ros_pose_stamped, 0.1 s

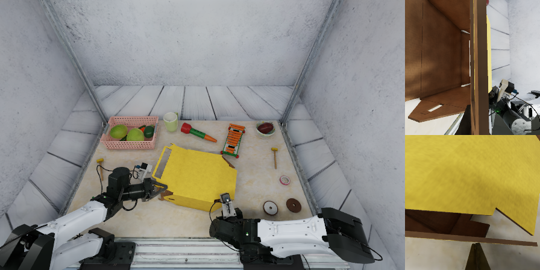R 154 -153 60, 78 17 -61, 26 -96 6, 0. L 214 97 140, 32 -89 -34, -8 -38 92, 2. Camera -145 -56 875, 66 0 -75, 0 -100 1
right_pose: {position: {x: 0.1542, y: -0.1526, z: 0.0598}, orientation: {x: -0.887, y: -0.129, z: -0.442, w: 0.032}}
right_gripper: {position: 0.0000}
left_pose: {position: {x: 0.2136, y: 0.0972, z: 0.1401}, orientation: {x: 0.816, y: 0.055, z: 0.156, w: 0.554}}
left_gripper: {position: 0.0020}

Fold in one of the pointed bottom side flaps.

right_pose: {position: {x: 0.1765, y: -0.1162, z: 0.0713}, orientation: {x: -0.870, y: -0.130, z: -0.469, w: 0.074}}
left_pose: {position: {x: 0.2140, y: 0.0972, z: 0.1384}, orientation: {x: 0.818, y: 0.054, z: 0.158, w: 0.550}}
left_gripper: {position: 0.0000}
